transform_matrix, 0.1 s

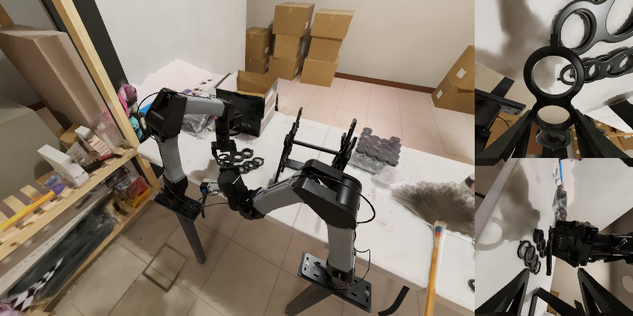R 155 154 125, 74 61 -27, 20 19 96, 73. L 228 211 94, -24 -15 -96, 61 -79 -2, 60. Camera -276 -107 706, 63 32 -71, 45 -89 0
right matrix: -0.639 0.203 0.742 0.155 0.769 0.186 0.611 0.154 -0.014 0.961 -0.275 0.125; gripper: 0.073
left matrix: 0.755 0.611 -0.237 0.228 0.591 -0.791 -0.155 0.211 -0.282 -0.023 -0.959 0.094; gripper: 0.060

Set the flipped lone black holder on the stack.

right gripper: 0.078
left matrix: 0.861 0.474 -0.183 0.254 0.458 -0.880 -0.127 0.218 -0.221 0.025 -0.975 0.099; gripper: 0.048
